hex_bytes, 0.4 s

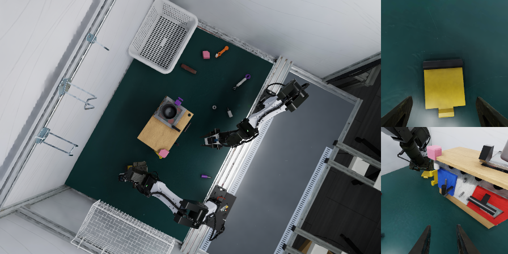R 62 1222 -17, -92 35 -15, -17 -1 99, 36. L -294 1336 -190, -52 85 3, 0 -4 100, 91. Camera 1378, 0 100 4, 100 0 0

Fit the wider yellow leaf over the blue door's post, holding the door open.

8008008008008008009B883E84881D80081B813013
